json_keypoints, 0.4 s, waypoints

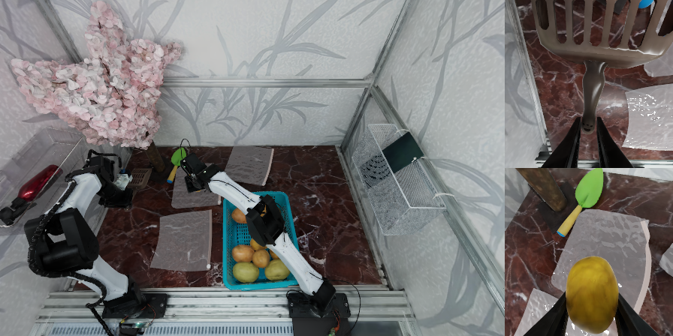R 440 157 97, 45 38 -81, 44 -88 -17, 52. L 328 407 112, 17 2 -99, -1 -100 -2, 20. Camera -121 -78 894, 63 -1 -78, 0 -100 1
{"right": {"points": [385.4, 110.7, 194.1, 423.6, 188.6, 103.6, 455.6, 125.0, 91.2]}, "left": {"points": [307.8, 405.3, 230.2, 327.8, 387.3, 111.6, 328.3, 427.0, 112.3]}}

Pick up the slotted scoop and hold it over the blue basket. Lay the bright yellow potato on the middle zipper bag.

{"right": {"points": [398.4, 119.0, 176.3, 442.0, 198.5, 91.0, 472.0, 140.3, 78.2]}, "left": {"points": [306.1, 396.5, 241.5, 330.4, 380.1, 123.9, 331.2, 414.1, 124.3]}}
